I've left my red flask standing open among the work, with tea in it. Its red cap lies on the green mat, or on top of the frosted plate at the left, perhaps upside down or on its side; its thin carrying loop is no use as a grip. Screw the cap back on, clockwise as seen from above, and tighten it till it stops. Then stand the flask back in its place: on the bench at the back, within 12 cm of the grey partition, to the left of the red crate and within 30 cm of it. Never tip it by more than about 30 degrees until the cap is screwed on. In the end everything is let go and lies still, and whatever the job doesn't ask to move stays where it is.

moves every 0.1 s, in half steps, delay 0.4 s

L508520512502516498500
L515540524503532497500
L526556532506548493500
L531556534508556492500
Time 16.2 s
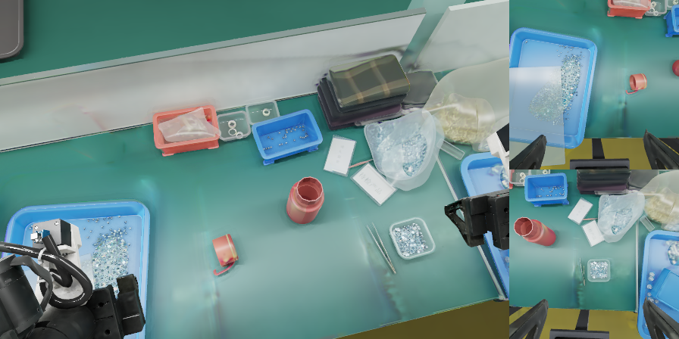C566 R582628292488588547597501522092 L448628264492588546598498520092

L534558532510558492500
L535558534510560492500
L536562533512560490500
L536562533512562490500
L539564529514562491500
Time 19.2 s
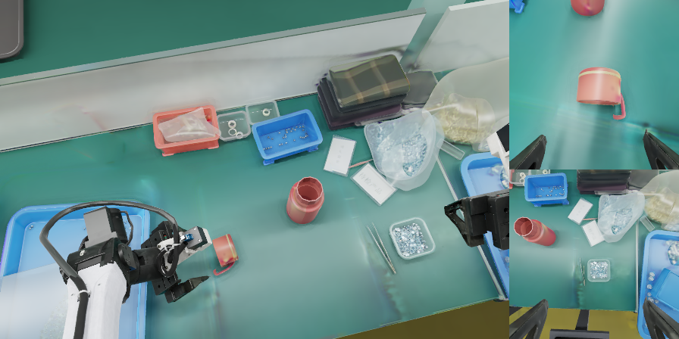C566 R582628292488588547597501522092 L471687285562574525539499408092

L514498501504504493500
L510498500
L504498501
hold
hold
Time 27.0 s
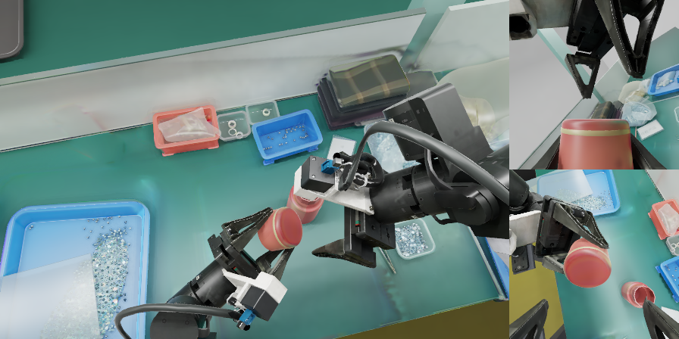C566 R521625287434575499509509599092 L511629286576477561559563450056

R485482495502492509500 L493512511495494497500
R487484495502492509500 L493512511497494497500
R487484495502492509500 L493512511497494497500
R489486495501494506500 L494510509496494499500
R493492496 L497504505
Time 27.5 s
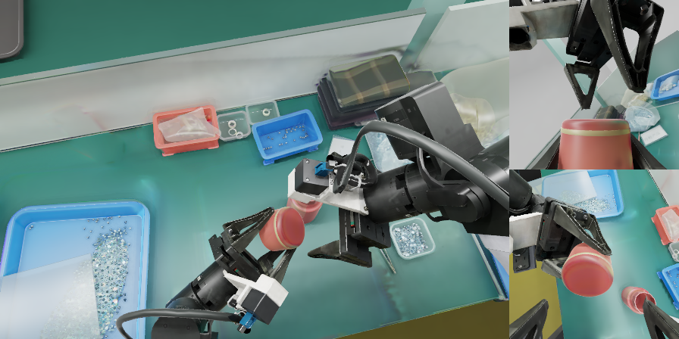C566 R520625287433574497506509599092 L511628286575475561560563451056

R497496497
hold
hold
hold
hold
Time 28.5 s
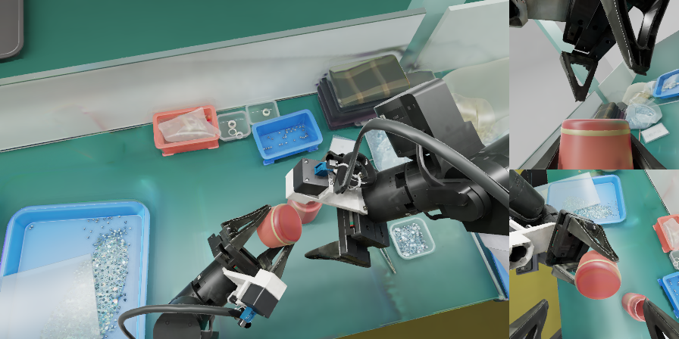C566 R517623286431572495502508600092 L510630287573476564563560451056

R497526497495508493500
R496522499497508495500
R496524499497508495500
R498524498497508495500
R500522498497508495500
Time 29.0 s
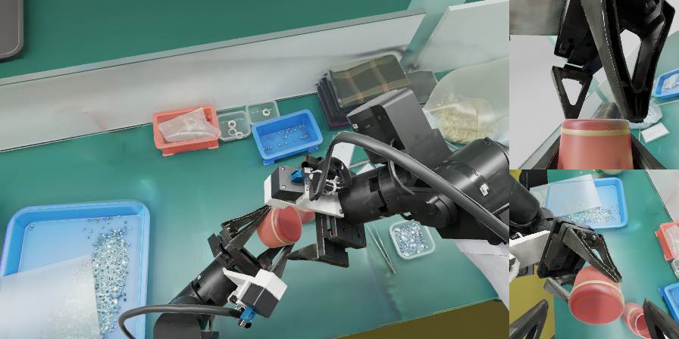C566 R511627287430571495499506600092 L510630287573476564563561451056

R500520498499506496500
R503512497499506496500
R505512497499506496500
R504512499498508498500
R506512499498508498500
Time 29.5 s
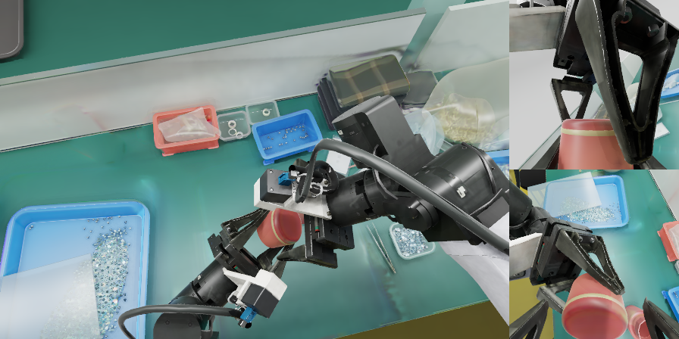C566 R508630287430572494500507600092 L510630287573476564563561451056

R509510496499508496500
R509504496499506496500
R509504496500506498500
R509502498
R507498497
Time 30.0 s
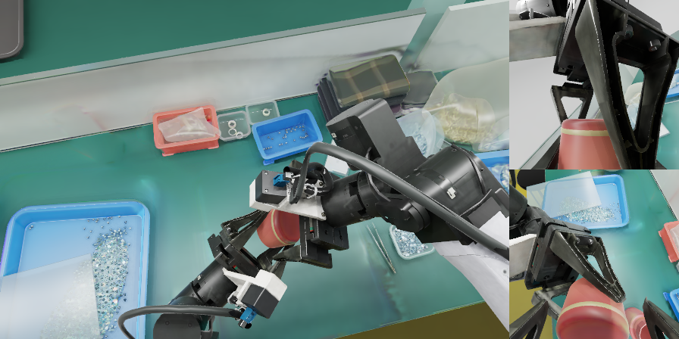C566 R508632287431572494500508600092 L510630287573476564563561451056

hold
hold
hold
hold
R500502502500500500460
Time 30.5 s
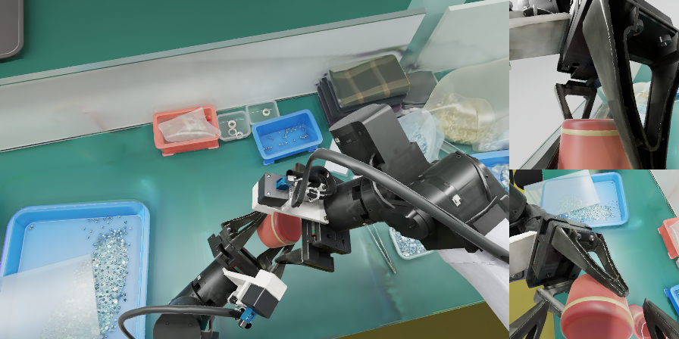C566 R509631286431572496502507600092 L510630287573476564563561451056

R500500502500500500460
R500502502500500500460
R500500500500500500460
R500500500500500500460
R500500500500500500460
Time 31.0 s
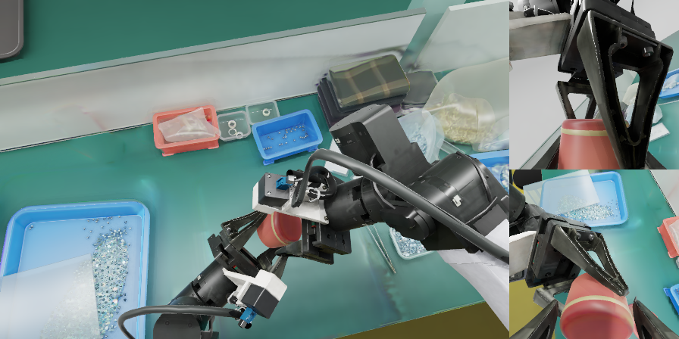C566 R509632287431572497503507600057 L510630287573476563562561451056

hold
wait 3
L500500500500500500535
L500500500500500500535
L500500498500500500518
hold
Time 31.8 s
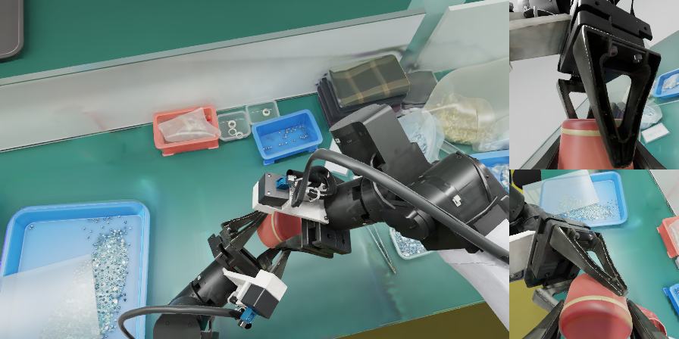C566 R509632287431572497503507600057 L510630287573476563562561451056

hold
hold
L491506494
L484506488
R510490500 L470510477
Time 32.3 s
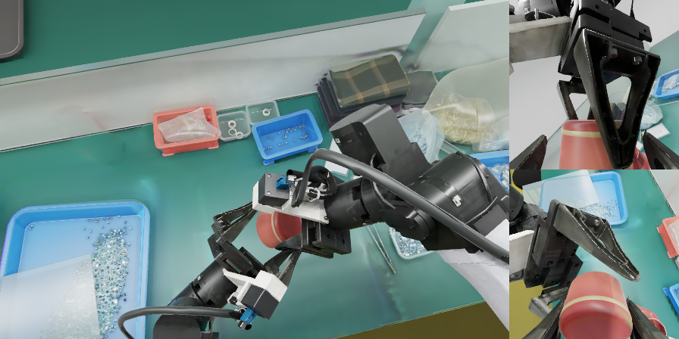C566 R509632287431572497503507600057 L510630287573475563562561451090

R518480500 L456508468
R523492509508488492490 L465516482494490490500
R521500527521478488490 L486520499488482481500
R515516542530468484490 L498530520481474475500
R516536547531464478490 L499536534477464472500
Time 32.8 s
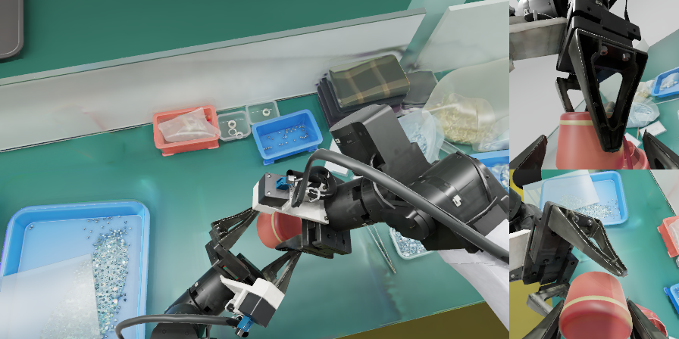C566 R510633285433574495503510599057 L507631284573475564562562452090

R518538549534462477490 L497548549475458474500
R522532550536462477490 L496558556473454476500
R524530550536460477490 L497564561471452475500
R524532550534460475490 L495566558471450475500
R523534552532460474490 L497568559470450477500
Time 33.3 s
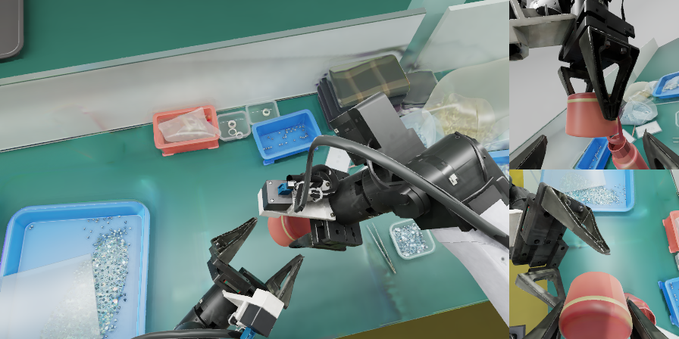C566 R514636289442581493488500599057 L510637283564475572573551453090

R525536553530460474490 L497564559472448477500
R527534553530460474490 L501558560477448476500
R527534553531458472490 L502556558479448475500
R527534555529458472490 L502564554481448475500
R527534555529460472490 L504566548481448473500
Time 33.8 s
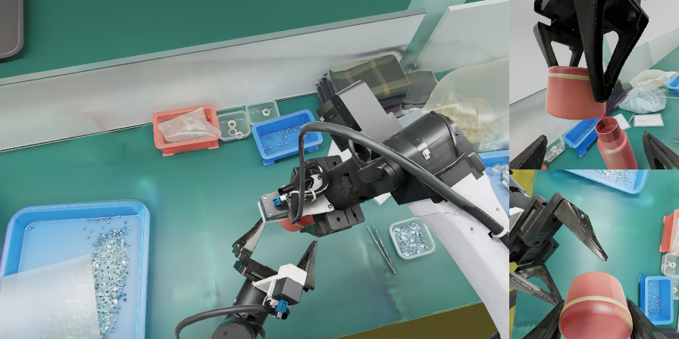C566 R517641296455589496467487594057 L516651290546485587585536461090

R522526542521470480490 L494546536488460479500
R522524542519470480490 L493546531490460479500
R523526546519468478490 L499558531490460479500
R518524541517474479490 L505552526492468482500
R520528541515474479490 L503556521494468482500
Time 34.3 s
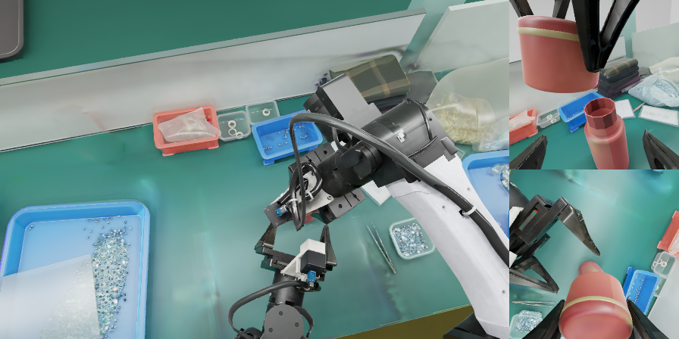C566 R521648304471596502443481580057 L522666298521496598596521481090

R517524543517474479490 L502552521496466481500
R515524544517474479490 L508560518496468483500
R511518535512480484490 L499540512497476487500
R508516530509482486490 L493534511499478487500
R506514528509482488490 L495532511501480488500
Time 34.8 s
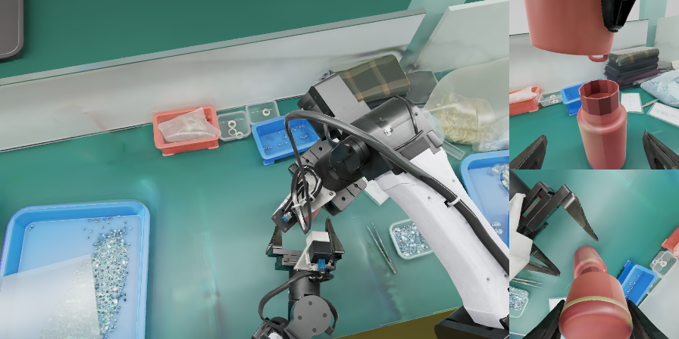C566 R524651309481598507429482569057 L525677302503501600599513497090

R507516526508484490490 L502540511498482489500
R505516526507484489490 L502536509498484491500
R503518521505486489490 L500528508500486492500
R504520519505488489490 L500528508499486494500
R504516519504490491490 L501530506499488494500
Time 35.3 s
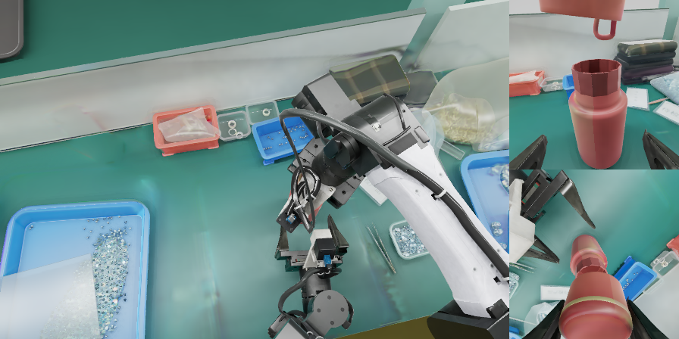C566 R525654313487599510422484560057 L527684303493503600599507507090

R504514519504490491490 L501530506499488494500
R504516517504490491490 L501528506499488494500
R502516517502492492490 L499524506499490496500
R503514515501494494490 L499518506501492496500
R501514513501494494490 L497516505500494498500
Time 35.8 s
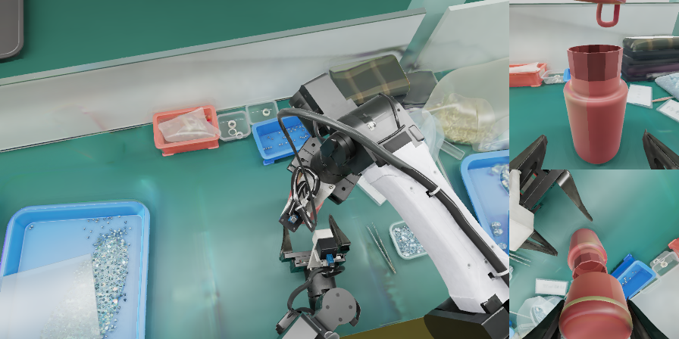C566 R526655314490599512419485556057 L528687303488504599599504512090

R502512511501494494490 L497514505
R502512511501496494490 L499512504
R502512511499496496490 L499512504
R502510511 L497510503
R498504508 L498506502
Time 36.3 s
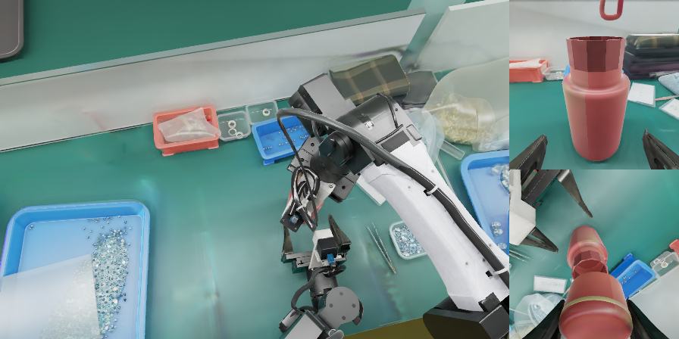C566 R526656315491599513417486554057 L528688304485504599599503515090

R499496504
R500492502
R500494500
R500496500
hold
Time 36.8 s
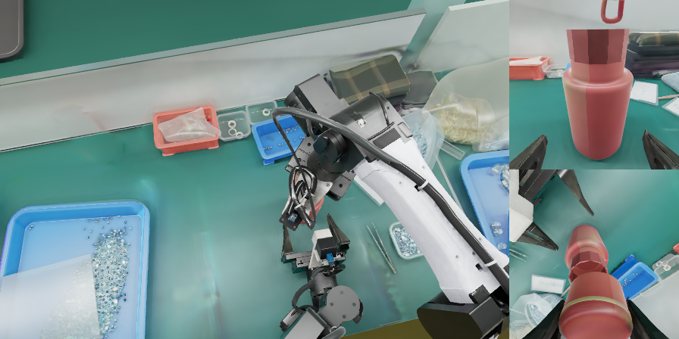C566 R526658317493599512416488553057 L528690304483504599599503516090

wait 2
R503514495491500494490 L499500512500502500495
R506532491482500488490 L497500524500502500495
R503540495482500488490 L497502532502504500495
R500542500486500491490 L491504539
R500532500491500494490 L489506541500506502500
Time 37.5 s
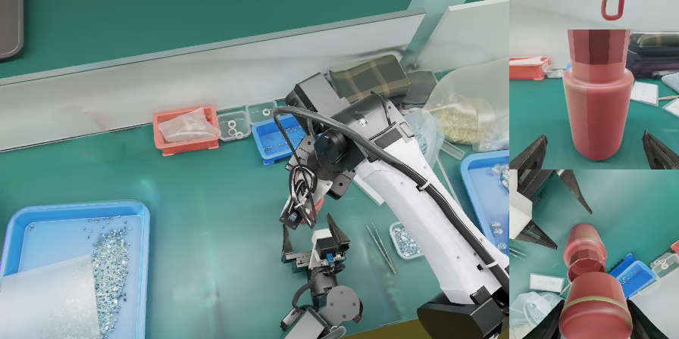C566 R526657316493599512416488552057 L528690304483504599599502517089

R500524500493500496490 L493504541499508504500
R500530500493500494490 L497504530499508504500
R498538502491500494490 L500506518499508506500
R498544502491500494490 L500506510497506505500
R500542500493500496490 L498504508497504505500
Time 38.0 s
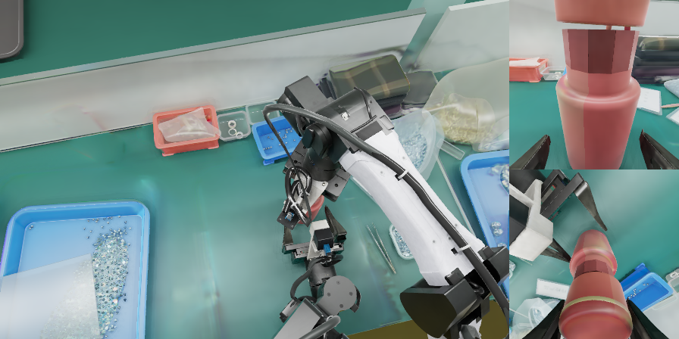C566 R526663316499600504415497553057 L527690310484502599599499516084

R500530498 L496502509499504506500
R504532493495500497490 L494502509499502506500
R504530493 L494502507
R504528491 L497502503
R506524491
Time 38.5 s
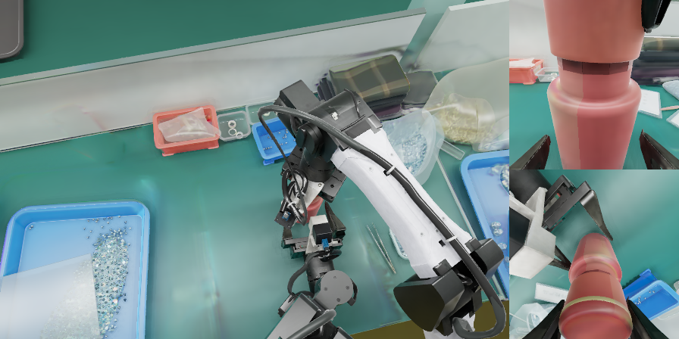C566 R526669316501600500415501553057 L528690311486502599599500514084

R507520489
R507514489
R507512489
R504512491
R504512491
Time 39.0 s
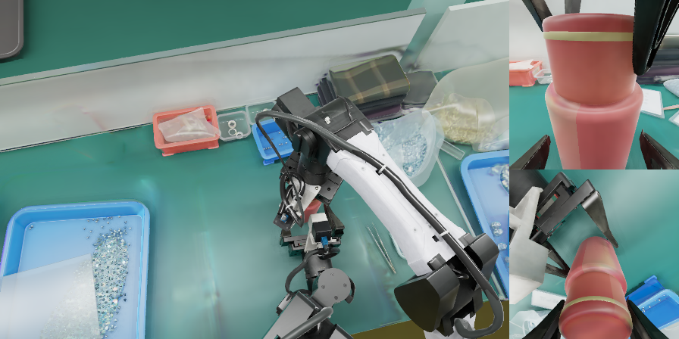C566 R526673316502600499415502553057 L527690312487502599599502513084

R504512491
R504512491
R504512491
R504512493
R504512493
R503512495
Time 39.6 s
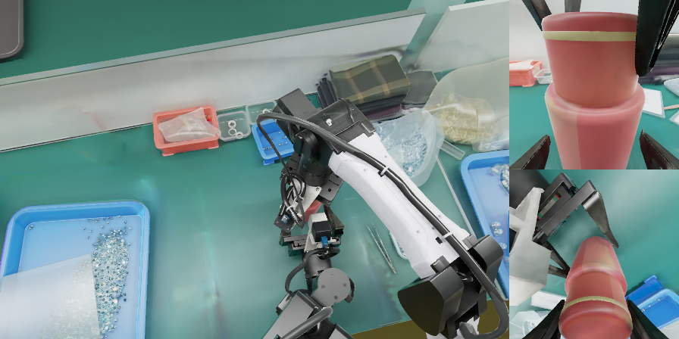C566 R526673316502600500415501553057 L527690312487502599599502513084

R503512497
R501512496
R501512496
R503512497
R503510497
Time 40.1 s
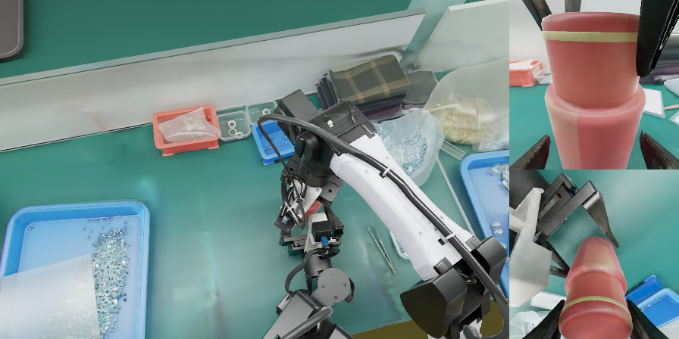C566 R526673316501600500415501553057 L527690312487502599599502513084

R501510496
R501510496
R501510496
R501510496
R500510498 L500500500500500500495
R500510498 L500500500500500500495
R500510498 L500500500500500500495
R500510498 L502500500500500500495
R500510498 L500500500500500500495
R500510498 L500500500500500500495
R500510498 L500500500500500500495
R500510498 L500500500500500500495
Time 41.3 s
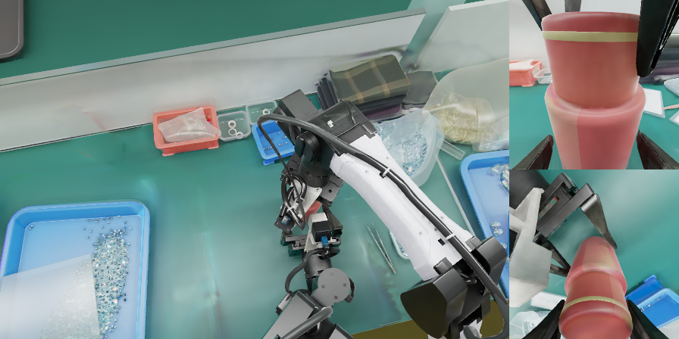C566 R526673316501600500415501553057 L527690312487502599599502513076

R500510498496548499490 L500500500500500500495
R500510498496594499490 L500500498500502500495
R500510498496632499490
R500510498496652499490
R500510498496662499490 L502500498500502500508
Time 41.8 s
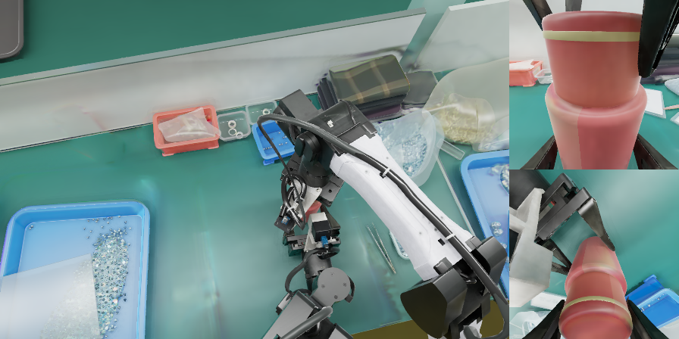C566 R526673316501600500417501555057 L527690313486502599599502514069

R500510498496666499490
R500510500496670499490
R498510500498672502490
R498510500498672502490
R498510500498676502490
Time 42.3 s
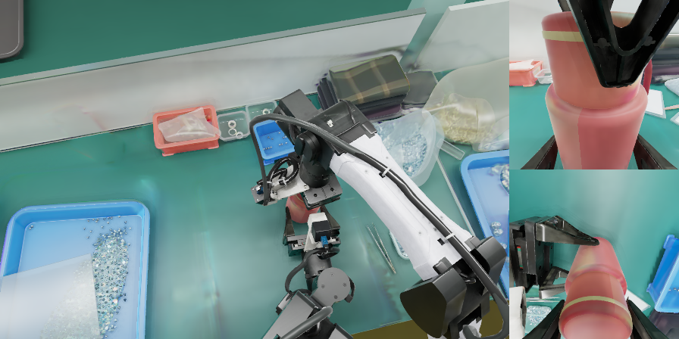C566 R528673315501600500485500599057 L527690312486502599599502514069

R494510499497684503490 L497500497500496502508
R492510500499692506490 L490500500500494502500
R489510504501648506490 L485498501500492502500
R486510507501606506490 L484498500500490502500
R485510511503570507490 L484498500500490502500
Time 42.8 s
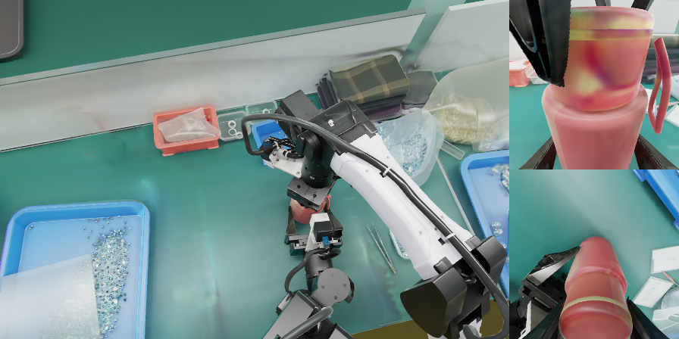C566 R530673313502600499569499573057 L529691312491502600600501509070

R487510513503544505490 L487498501500492500500
R489510514503526503490 L492496500
R491510514503520503490 L494496501
R491510514503518503490 L494496501
R491510514503518503490 L494496501
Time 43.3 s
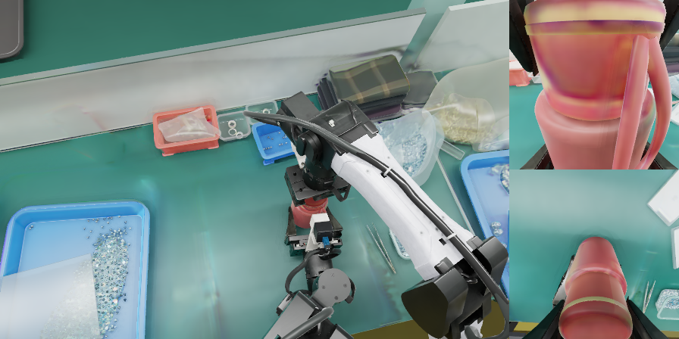C566 R530673310501600498597500526057 L528691312489503599599502511070

R491510514503518503490 L494496501
R491510514503518503490 L494496501
R491510514503518503490 L496496501
R491510514503518503490 L494496501
R491510514503518503490 L496496501
R491510514503518503490 L496496501
R491510514503518503490 L496496501
R491510514503510503516 L496496501500498500514
R491510514503500503516 L496496501500498500514
R491502514503500503514 L500496502502502498507
R493476511507500504500 L512494503502508498500
R494444517515500507500 L516484503497516497500
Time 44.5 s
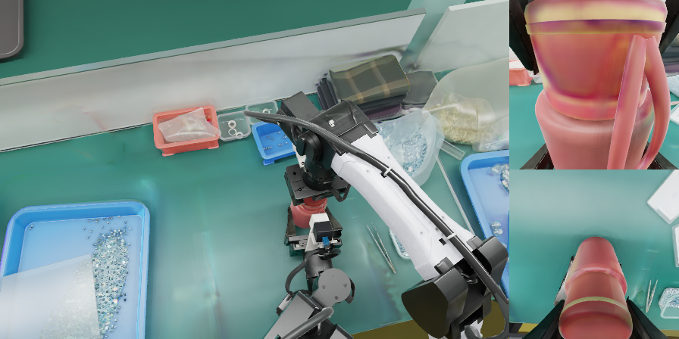C566 R529673310501600498597500525058 L528691312487503599599503513076

R492426519520500511500 L518476502488526497500
R489406522527500516500 L518466500484532497500
R489390522535500520500 L523460499484536490500
R514376530536502520500 L529462500486538489500
R539362535536502520500 L533468497486538489500
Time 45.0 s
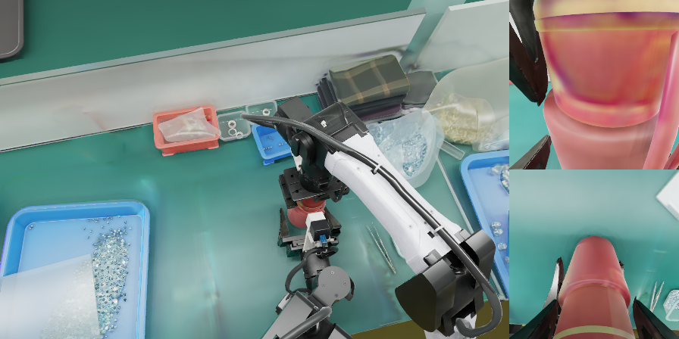C566 R529677310502600493597500524071 L525691313485507599599506514083

R549372538533504518500 L534478495488534489500
R564398545530504513500 L532488493492528490500
R570416544527502508500 L524492493496518491500
R580426546526502504500 L514502493496512491500
R565432539524502501500 L510504492497508493500
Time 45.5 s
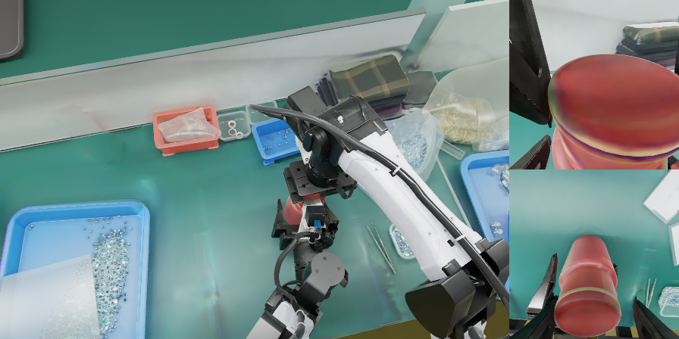C566 R532669312496600499597504523072 L525684314499519598600506499083

R556440533523500499500 L505496495500504492500
R556444533524498495500 L501496494499502494500
R564446537524500493500 L499496496501500494500
R567448537525502491500 L497496497501498494500
R567450537523504489500 L494496499501496494500
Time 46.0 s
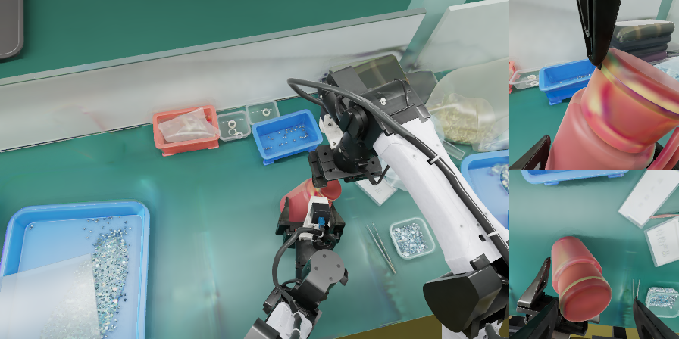C566 R540666316491600500597509522072 L529684313507521598599505491084

R571452538523506487500 L492498500501496496500
R573454539524506485500 L490498500501494496500
R577456540524506485500 L487498501500494498500
R579458542524506483500 L487498503500492498500
R579458540525506481500 L485498505500492498500
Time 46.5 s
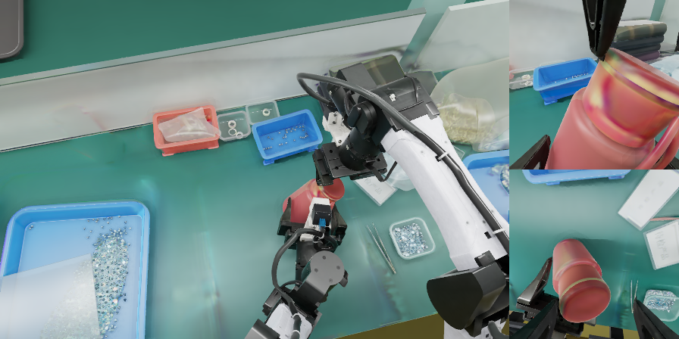C566 R541666317488599498596512523072 L530684312511521597599503488084

R574458537523506480500 L482496506502492498500
R572458534523506480500 L482496506502492500500
R570458534523506480500 L482498506502492500500
R570458534523506480500 L482496506502490500500
R570458534523506479500 L480498506502490500500
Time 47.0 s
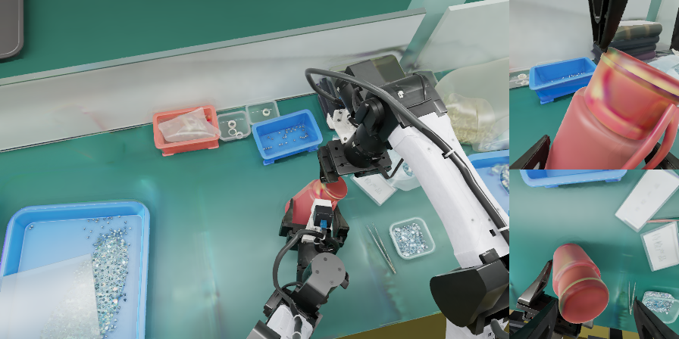C566 R543666318486599499596514523072 L531684312513521597599502487085

R570458534523508479500 L480496506502490500500
R570458534523508480500 L482496506502490500500
R570458534523508479500 L480496506502490500500
R570458534523508479500 L480496506502490500500
R570458534523508479500 L480496506502490500500
R570458534523508479500 L480496506502490500500
R570458534523508479500 L480498506502490500500
R570458534523508479500 L480496506502490500500
R500500500500500500500 L500500500500500500500
hold
R504498501
R511498505503500495500
R515498505504500493500 L503500503
R515496505504500493500 L503500503501502506500
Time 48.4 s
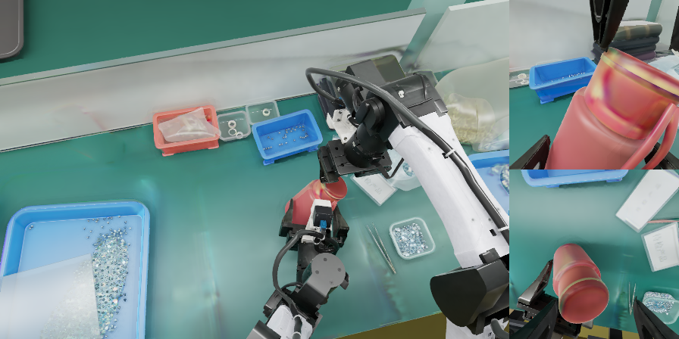C566 R542666318484599498596516524072 L531684312512521597599500488085

R513480505508500493500 L503498503501502506500
R513464507511500496500 L503500503
R513446507518500500500 L503498503
R510430508528500504500 L503498503
R508418510532500505500 L503498503
R509404506532500505500 L503498503
R507412506527500506500 L506498501
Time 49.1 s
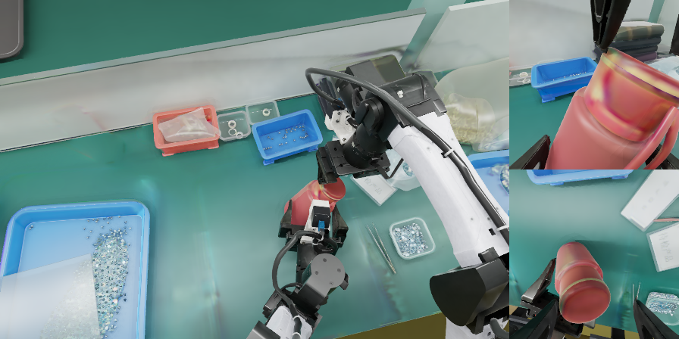C566 R542666317484599496596517523072 L530684311512521597599501488085

R498424508525500510500 L523500497500510498500
R510428512523502505500 L526500492500512498500
R521428515527504500500 L521500490500512498500
R531426519528506496500 L512500490500510500500
R532426521530506494500 L509502488498510500500
